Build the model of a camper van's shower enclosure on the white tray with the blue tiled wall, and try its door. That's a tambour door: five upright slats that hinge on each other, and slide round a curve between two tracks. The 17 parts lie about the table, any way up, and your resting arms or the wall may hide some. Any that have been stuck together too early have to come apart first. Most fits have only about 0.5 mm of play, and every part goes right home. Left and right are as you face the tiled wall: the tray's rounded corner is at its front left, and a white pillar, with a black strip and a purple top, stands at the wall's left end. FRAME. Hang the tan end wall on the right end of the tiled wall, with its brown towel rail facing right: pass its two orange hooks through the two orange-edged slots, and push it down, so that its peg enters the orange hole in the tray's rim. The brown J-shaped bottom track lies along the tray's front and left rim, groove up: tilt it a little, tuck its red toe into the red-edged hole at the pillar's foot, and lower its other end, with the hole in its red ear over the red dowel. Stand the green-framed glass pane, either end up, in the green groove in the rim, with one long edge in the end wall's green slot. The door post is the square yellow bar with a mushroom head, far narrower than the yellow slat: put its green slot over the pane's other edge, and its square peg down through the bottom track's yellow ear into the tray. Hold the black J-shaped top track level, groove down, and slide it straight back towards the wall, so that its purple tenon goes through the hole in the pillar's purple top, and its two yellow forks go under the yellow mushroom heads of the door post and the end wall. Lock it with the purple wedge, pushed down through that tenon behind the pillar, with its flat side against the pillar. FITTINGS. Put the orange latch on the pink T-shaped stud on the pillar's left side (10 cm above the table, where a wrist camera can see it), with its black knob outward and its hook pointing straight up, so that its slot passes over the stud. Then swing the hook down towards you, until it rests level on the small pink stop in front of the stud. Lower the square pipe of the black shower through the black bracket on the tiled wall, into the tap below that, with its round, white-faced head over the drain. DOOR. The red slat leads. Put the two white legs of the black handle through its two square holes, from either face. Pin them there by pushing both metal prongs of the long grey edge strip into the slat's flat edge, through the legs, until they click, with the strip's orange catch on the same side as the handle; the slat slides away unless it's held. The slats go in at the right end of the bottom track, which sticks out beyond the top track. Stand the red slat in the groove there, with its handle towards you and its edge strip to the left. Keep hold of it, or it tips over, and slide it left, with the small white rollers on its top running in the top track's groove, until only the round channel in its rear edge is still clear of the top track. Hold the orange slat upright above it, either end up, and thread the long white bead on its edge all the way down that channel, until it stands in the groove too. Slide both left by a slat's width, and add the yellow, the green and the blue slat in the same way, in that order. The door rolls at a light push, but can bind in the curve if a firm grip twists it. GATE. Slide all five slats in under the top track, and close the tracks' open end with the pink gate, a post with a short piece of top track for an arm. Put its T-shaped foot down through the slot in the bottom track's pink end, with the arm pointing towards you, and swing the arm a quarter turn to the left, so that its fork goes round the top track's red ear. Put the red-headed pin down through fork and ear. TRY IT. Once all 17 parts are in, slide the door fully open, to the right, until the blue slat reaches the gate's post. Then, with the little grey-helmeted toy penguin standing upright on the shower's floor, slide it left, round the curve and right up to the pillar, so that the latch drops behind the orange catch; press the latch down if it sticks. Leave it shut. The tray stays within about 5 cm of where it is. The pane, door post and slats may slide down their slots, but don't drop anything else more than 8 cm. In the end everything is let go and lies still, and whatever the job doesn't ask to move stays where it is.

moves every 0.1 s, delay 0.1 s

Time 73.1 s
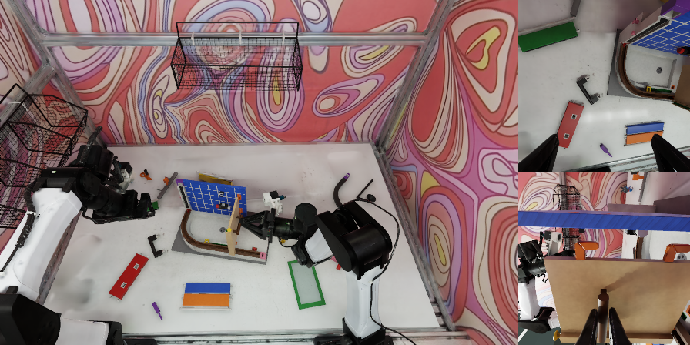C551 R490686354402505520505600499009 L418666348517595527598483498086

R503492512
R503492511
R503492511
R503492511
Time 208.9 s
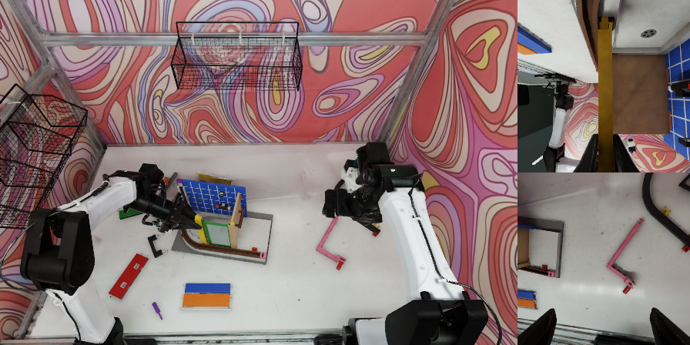C551 R553661347485594532599517496085 L456683348584552484519500598012

L496498504
L496500505502500502490
L497501504502500502490
L498502503
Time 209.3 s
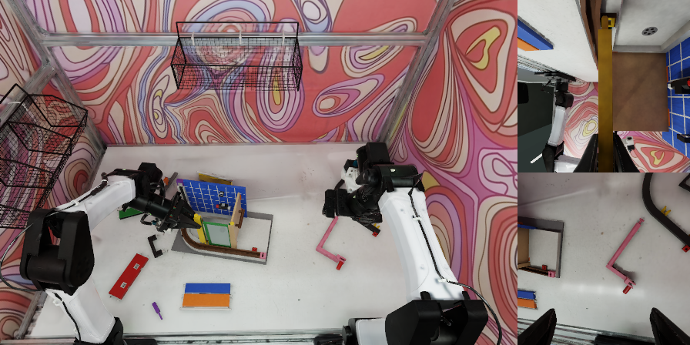C551 R553661347485594532599517496085 L456682349584552485518499598012

L498504501
L498505501
L499504501
L499503501
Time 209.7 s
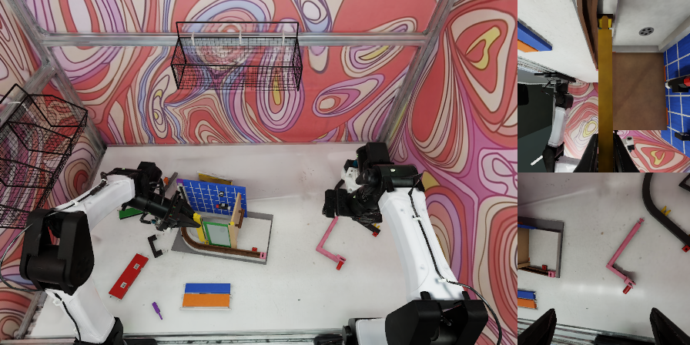C551 R553661347485594532599517496085 L455682349584553485518499598012

L500502501
L500502501
hold
hold
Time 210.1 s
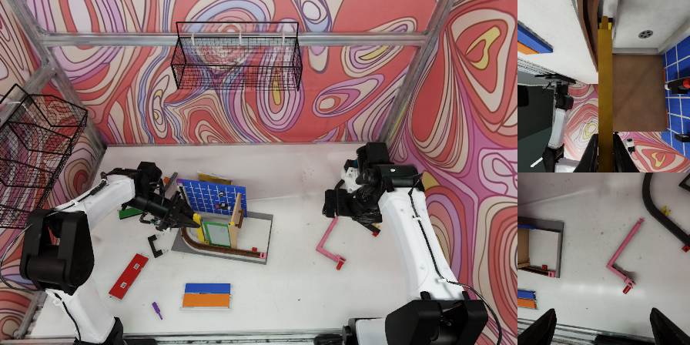C551 R553661347485594532599517496085 L455683349583553485518499598012

hold
hold
hold
hold
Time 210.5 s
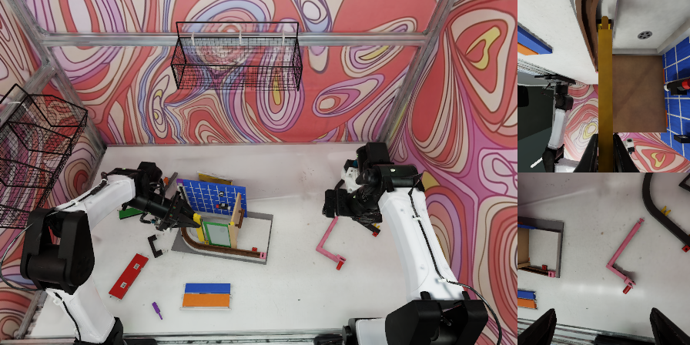C551 R553661347485594532599517496085 L455683350583553485518499598012

L504499497500501500490
L508498494500502499490
L509498494
L507498494
L506497493
L504496492
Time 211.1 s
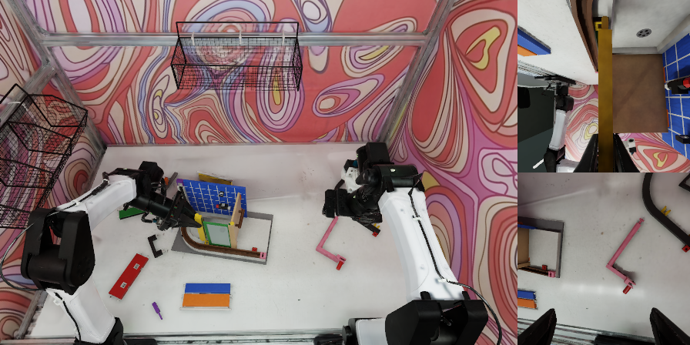C551 R553661347485594532599517496085 L456683350583553485520497598012

L504495493
L504494494
L505495495
L505496497
L505498496
L505499495499500498490
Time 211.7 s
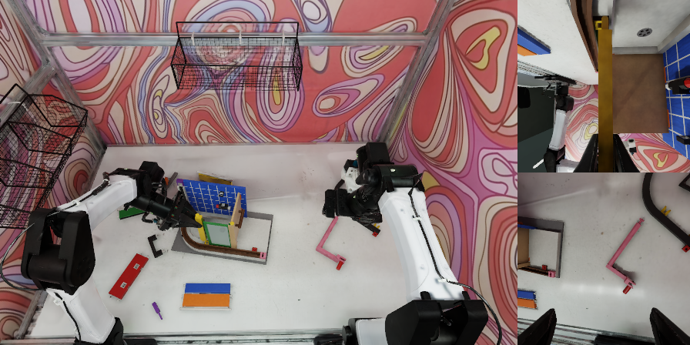C551 R553661347485594532599517496085 L457683350583553485520497598012

L505499493
L504498491
L504495490
L505491490
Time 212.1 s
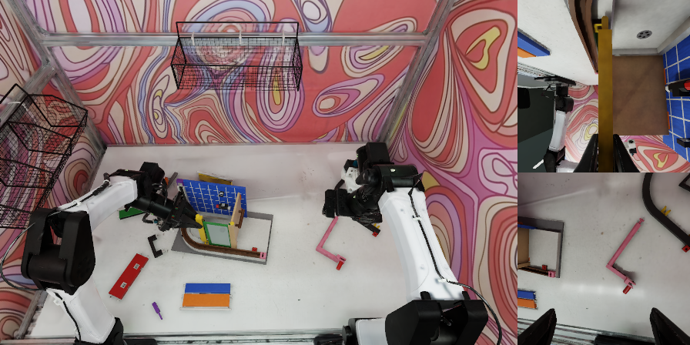C551 R553661347485594532599517496085 L457684349583553485519497598012

L505489493
L506488494
L506491495
L507494496
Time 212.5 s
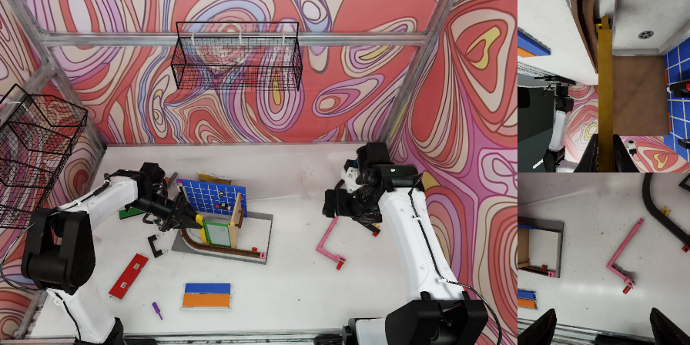C551 R553661347485594532599517496085 L457684349583553485519498598012

L506495498499500496490
L505496499499500495490
L505496498499500495490
L505496498499501495490
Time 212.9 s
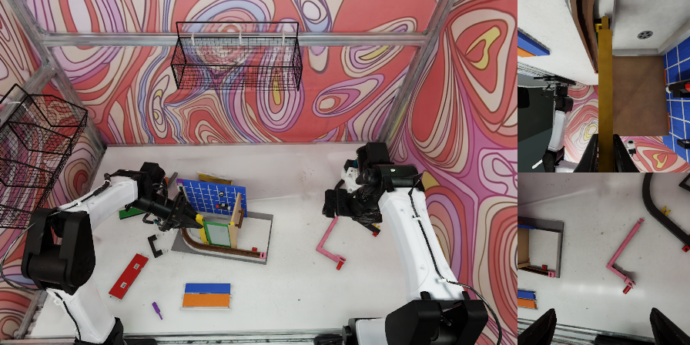C551 R553661347485594532599517496085 L457684350583553485519497598012

L506496497499501496490
L506496496498501496490
L506495496498501496490
L506495497499501496490
L505495497498500496490
L505495498499500496490
L505496498499500496490
L504496498499500496490
L504496498499500496490
L504496498499500496490
L504496498499500496490
L504496498499500496490
L504496498499501497490
L504496498
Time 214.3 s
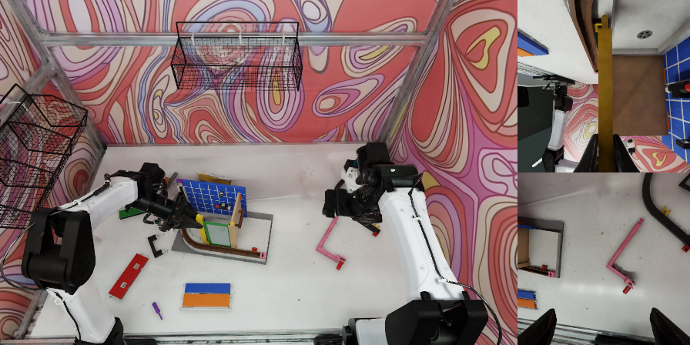C551 R553661347485594532599517496085 L457684350584552485519497598012

L503496498
L503496498
L503497498
L503497498
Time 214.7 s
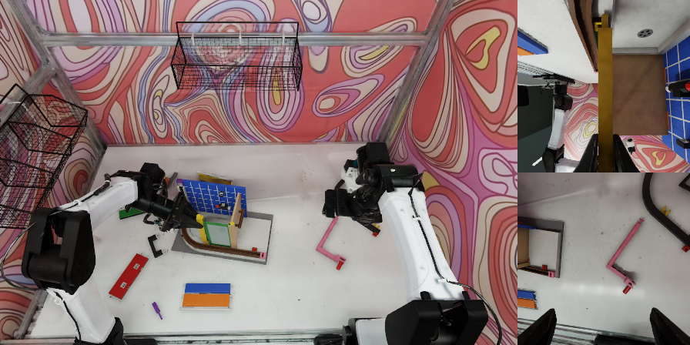C551 R553661347485594532599517496085 L457684350584552485519498598012

L502497498
L502497498
L502498498
L502498499
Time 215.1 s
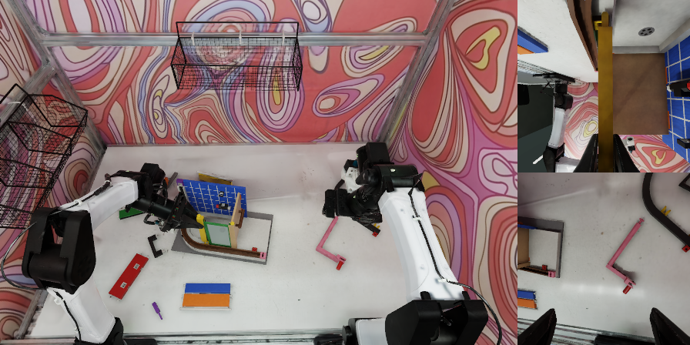C551 R553661347485594532599517496085 L457684349585551485519498598012

L501498499
L501498499
L501498499
L501498499
L501498499
L501498499
L501498499
L501498499
L501498499
L499498500499499500490
L496498501
L493498502
L491498502
L491498502
L492500502
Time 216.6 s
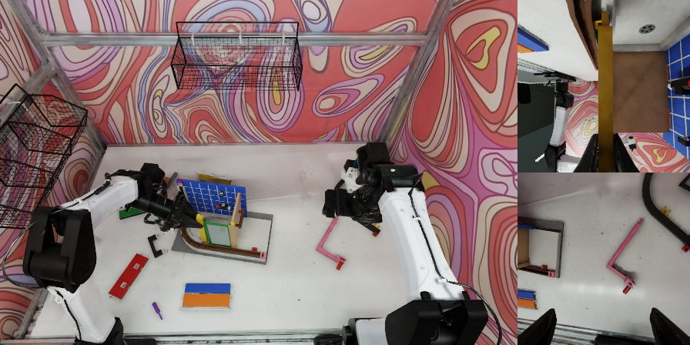C551 R553661347485594532599517496085 L457683350586549484520497598012

L492501502
L493502502
L493502502
L493502502499498502490
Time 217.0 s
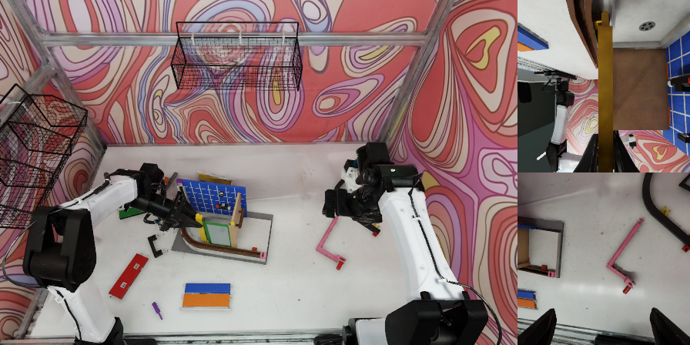C551 R553661347485594532599517496085 L457683350586549484520497598012

L493502502499498502490
L494503501
L495504501500499503490
L492511503502499507490
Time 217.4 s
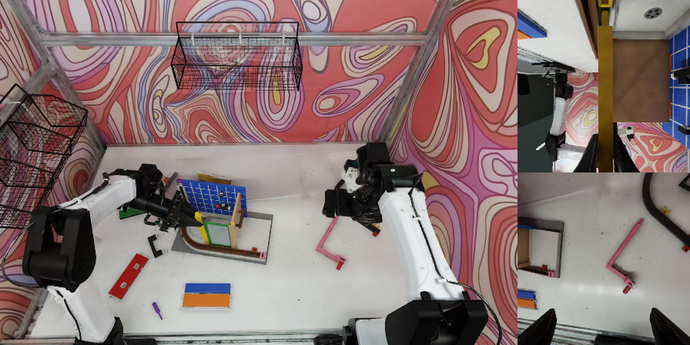C551 R553661347485594532599517496085 L457680349589542484518499598012

L492513503502500509490
L493513503502500509490
L493513502502500509490
L493512502502500508490
L494511502502500507490
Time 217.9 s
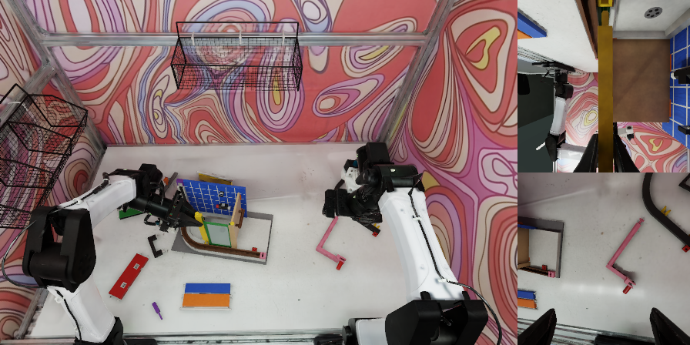C551 R553661347485594532599517496085 L457681349588545484519499598012

L495508502502500506490
L497506502501500504490
L498503501
hold
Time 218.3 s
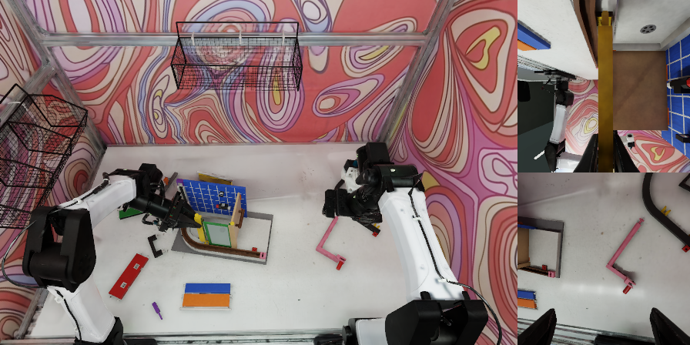C551 R553661347485594532599517496085 L456683349585550484519499598012

hold
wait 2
L503498498
L506496495500500498490
L506496495
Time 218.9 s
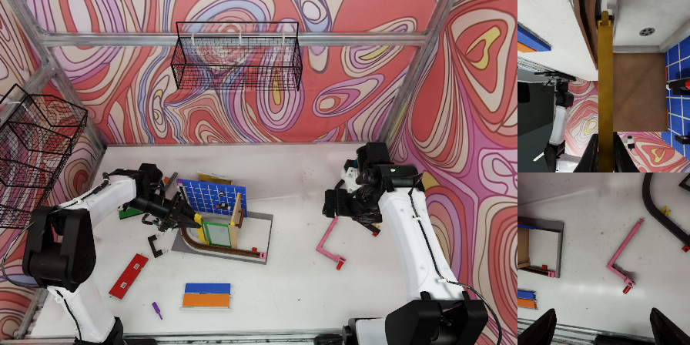C551 R553661347485594532599517496085 L456683350585550485518499598012

L506495494
L505493494
L505491493
L505491491
